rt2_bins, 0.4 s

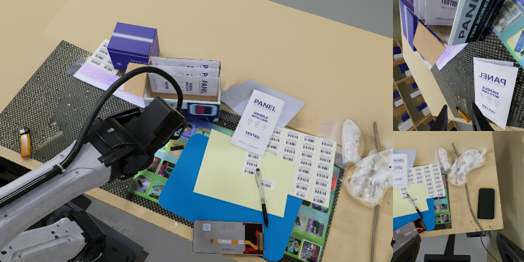R 274 -271 307, 47 1 -88, 2 -100 0, 92. L 254 278 132, 42 57 -71, -44 -55 -71, 26. Camera 69 -6 780, 35 20 -92, 50 -87 0

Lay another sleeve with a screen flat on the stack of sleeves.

0 128 128 128 128 128 128 0 165 123 133 104 150 106 193
